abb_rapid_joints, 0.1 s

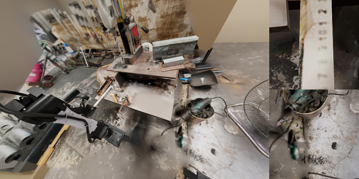R joints -13 78 99 -85 -5 -12, 277 -357 300, 46 -1 -89, 1 -100 1, 92. L joints 90 100 49 -44 39 95, 105 561 18, 63 -6 -78, -5 -100 3, 25. Camera 53 3 549, 49 41 -77, 42 -88 -21
T_ROB_R: MoveAbsJ [-13.0,78.2,99.3,-84.7,-4.9,-12.1], vmax, fine, tool0;
T_ROB_R: g_MoveTo 91.8;
T_ROB_L: MoveAbsJ [89.9,99.8,48.9,-44.0,39.3,94.5], vmax, fine, tool0;
T_ROB_L: g_MoveTo 25.3;

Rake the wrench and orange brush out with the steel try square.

T_ROB_L: MoveAbsJ [90.0,99.8,49.0,-44.3,40.4,95.3], vmax, fine, tool0;
T_ROB_L: g_MoveTo 13.9;
